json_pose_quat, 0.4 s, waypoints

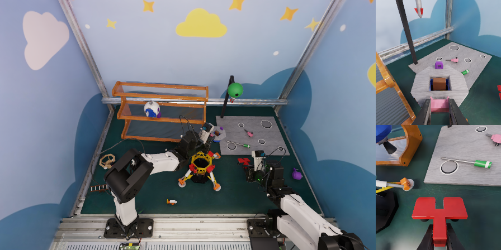R 258 -233 81, 75 33 -57, 20 -94 -27, 13. L 368 -58 184, 67 -70 -25, -72 -69 1, 24. Camera -138 74 882, 64 -2 -77, 0 -100 2
{"right": {"position": [0.258, -0.233, 0.081], "rotation": [0.169, -0.886, -0.031, -0.430], "gripper": 0.013}, "left": {"position": [0.368, -0.058, 0.184], "rotation": [0.242, 0.728, -0.307, 0.563], "gripper": 0.024}}

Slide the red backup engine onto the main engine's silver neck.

{"right": {"position": [0.301, -0.181, 0.117], "rotation": [0.202, -0.781, -0.204, -0.554], "gripper": 0.000}, "left": {"gripper": 0.010}}
